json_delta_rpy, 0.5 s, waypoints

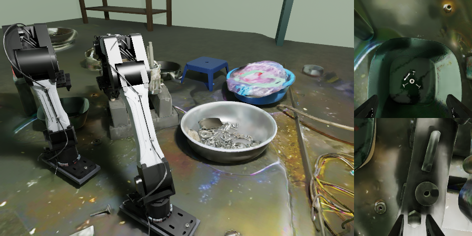R 271 236 166, 19 32 -93, 86 -51 0, 29. L 172 466 176, 34 44 -83, 80 -59 1, 88. Camera -295 -432 565, 73 45 -52, 53 -85 0

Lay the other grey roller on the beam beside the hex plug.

{"right": {"position": {"x": -38.7, "y": -49.8, "z": 60.7}, "rotation": {"roll": 1.4, "pitch": 0.4, "yaw": -7.5}}, "left": {"position": {"x": 0.2, "y": 0.1, "z": 0.1}, "rotation": {"roll": 0.0, "pitch": -0.1, "yaw": 0.0}, "grip": 0.92}}
